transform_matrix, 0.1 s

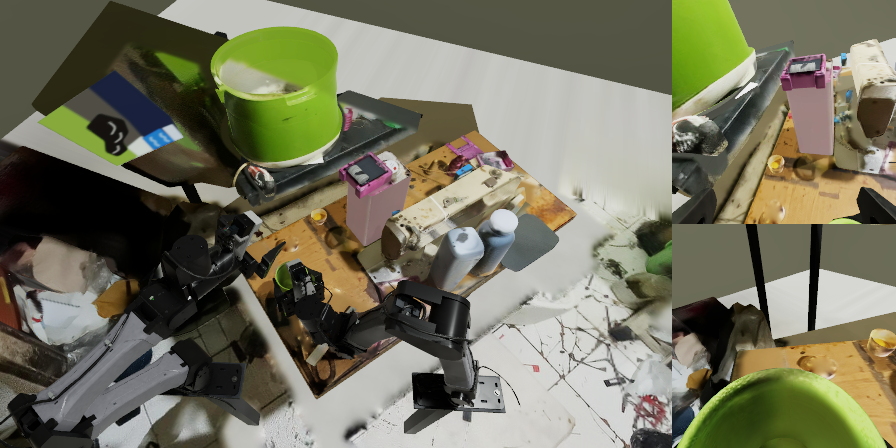R 230 106 121, 83 52 -21, 52 -85 -6, 75. L 239 141 310, 79 -58 -20, -61 -76 -21, 92. Camera -190 -31 993, 55 3 -83, 5 -100 0
right matrix: 0.206 0.524 0.827 0.230 0.060 -0.850 0.524 0.106 0.977 -0.059 -0.206 0.121; gripper: 0.075
left matrix: 0.028 -0.612 0.790 0.239 -0.285 -0.763 -0.580 0.141 0.958 -0.209 -0.195 0.310; gripper: 0.092

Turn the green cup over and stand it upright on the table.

right matrix: 0.219 0.502 0.837 0.228 0.136 -0.865 0.483 0.092 0.966 0.008 -0.258 0.092; gripper: 0.034
left matrix: 0.027 -0.612 0.790 0.239 -0.286 -0.762 -0.580 0.141 0.958 -0.210 -0.195 0.310
